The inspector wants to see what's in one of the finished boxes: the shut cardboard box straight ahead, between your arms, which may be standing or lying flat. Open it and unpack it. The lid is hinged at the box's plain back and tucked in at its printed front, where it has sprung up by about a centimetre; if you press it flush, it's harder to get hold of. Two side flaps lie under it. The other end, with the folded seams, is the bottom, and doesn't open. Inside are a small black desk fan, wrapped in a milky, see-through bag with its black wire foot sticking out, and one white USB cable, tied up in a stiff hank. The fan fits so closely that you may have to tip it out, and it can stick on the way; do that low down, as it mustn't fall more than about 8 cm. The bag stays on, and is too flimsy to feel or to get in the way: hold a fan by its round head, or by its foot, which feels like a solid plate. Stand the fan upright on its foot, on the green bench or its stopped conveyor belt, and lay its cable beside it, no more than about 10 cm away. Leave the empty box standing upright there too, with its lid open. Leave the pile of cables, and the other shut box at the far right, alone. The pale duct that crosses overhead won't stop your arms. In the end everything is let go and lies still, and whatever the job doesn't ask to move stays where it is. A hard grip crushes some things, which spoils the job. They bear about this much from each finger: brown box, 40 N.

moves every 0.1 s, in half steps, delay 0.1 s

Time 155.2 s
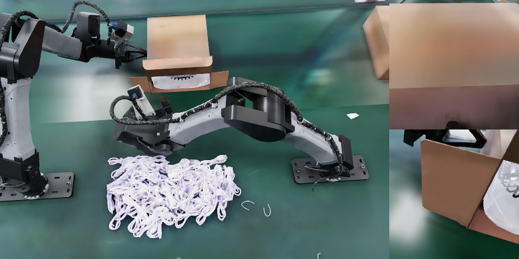C564 R462694368478540589593482531093 L462688410597523502502500400000

R490466497497498508500
R494478498498498506500
R498492500
hold
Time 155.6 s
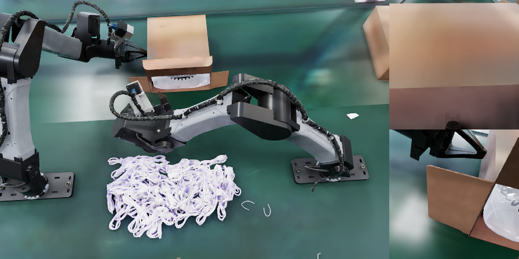C564 R461689368476540588594486532093 L462688410597523502502500400000

R500504500
hold
hold
hold
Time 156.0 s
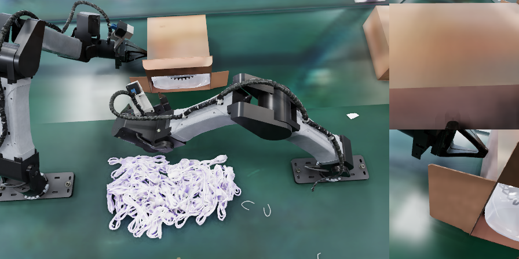C564 R461690368475540588594486533093 L462688410597523502502500400000

R495512514506504502500
R492522525510508505500
R487530537513510509500
R486542547517514509500
R490544553518512505500
R490534553516510505500
